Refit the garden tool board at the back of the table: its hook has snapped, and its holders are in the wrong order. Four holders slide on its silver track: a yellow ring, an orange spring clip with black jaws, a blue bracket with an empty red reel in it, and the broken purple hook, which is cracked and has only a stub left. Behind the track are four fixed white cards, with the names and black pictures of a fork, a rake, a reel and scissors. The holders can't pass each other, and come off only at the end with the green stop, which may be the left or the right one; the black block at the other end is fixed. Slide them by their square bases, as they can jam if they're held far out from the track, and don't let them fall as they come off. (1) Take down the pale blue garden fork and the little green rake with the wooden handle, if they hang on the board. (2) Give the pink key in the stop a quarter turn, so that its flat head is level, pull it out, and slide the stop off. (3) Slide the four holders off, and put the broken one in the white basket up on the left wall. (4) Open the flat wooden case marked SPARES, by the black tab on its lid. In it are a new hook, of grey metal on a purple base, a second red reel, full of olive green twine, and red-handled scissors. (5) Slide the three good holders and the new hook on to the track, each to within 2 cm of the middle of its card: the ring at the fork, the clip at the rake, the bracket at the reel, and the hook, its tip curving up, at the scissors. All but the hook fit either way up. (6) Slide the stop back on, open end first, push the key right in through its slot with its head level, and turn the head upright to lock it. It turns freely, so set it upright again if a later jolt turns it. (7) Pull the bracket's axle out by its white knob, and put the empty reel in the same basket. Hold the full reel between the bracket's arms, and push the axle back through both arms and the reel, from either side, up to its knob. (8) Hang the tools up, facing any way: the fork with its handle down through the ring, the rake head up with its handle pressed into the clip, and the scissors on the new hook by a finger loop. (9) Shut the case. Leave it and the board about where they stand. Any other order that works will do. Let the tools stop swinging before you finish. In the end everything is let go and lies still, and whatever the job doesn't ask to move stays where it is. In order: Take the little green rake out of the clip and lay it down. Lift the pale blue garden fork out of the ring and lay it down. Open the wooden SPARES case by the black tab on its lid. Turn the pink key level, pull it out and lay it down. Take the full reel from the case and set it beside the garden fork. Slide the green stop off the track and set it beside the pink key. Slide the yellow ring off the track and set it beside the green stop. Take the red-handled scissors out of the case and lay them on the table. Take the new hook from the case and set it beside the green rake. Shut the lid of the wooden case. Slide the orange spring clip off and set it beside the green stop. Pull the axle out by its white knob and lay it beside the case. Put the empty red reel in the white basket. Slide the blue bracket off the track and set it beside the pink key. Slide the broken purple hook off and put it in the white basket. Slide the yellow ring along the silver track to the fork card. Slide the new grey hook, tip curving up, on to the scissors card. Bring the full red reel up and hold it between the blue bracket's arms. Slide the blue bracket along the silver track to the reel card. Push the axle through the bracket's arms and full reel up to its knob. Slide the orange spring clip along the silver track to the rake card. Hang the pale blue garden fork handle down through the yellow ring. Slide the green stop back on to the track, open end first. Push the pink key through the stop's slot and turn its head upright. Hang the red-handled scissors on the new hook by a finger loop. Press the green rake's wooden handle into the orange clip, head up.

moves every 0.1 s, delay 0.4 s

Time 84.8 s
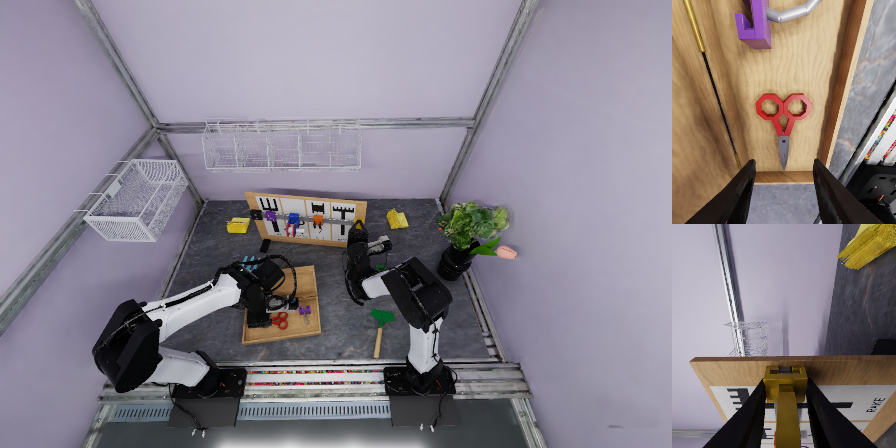C551 R515675395512504599496600496038 L438711324501600503513503401057

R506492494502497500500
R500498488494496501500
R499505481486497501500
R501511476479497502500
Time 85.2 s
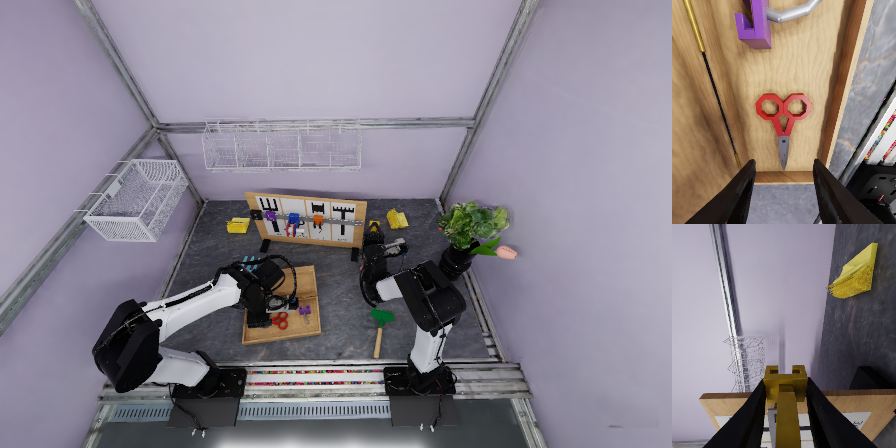C551 R528678394515507599497600493038 L438711324501600503513503401057

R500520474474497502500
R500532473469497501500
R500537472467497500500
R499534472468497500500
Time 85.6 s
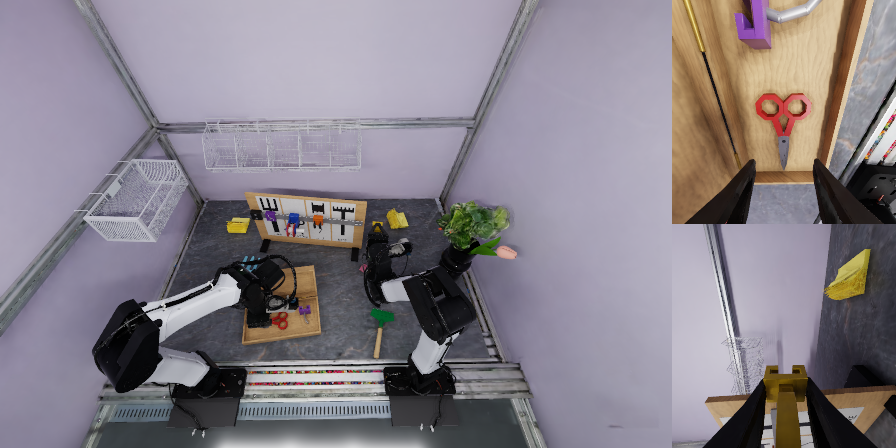C551 R530676392512512599495599488038 L438711324501600503513503401057

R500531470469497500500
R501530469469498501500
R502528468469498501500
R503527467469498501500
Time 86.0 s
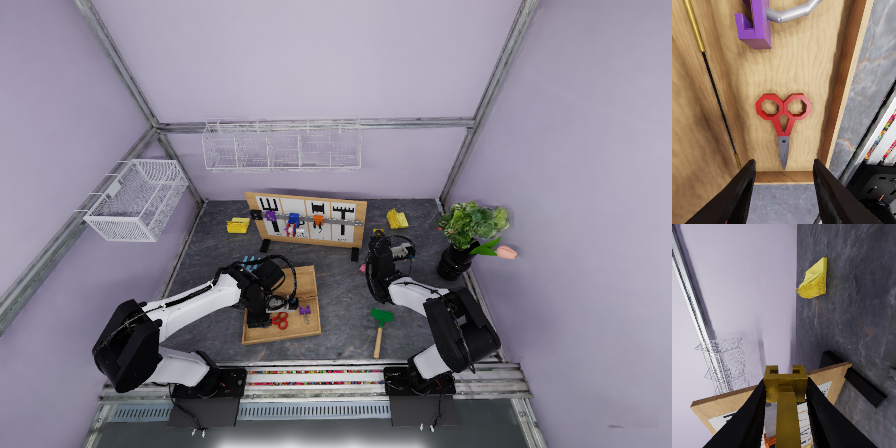C551 R530680387510533594494594467038 L438711324501600503513503401057

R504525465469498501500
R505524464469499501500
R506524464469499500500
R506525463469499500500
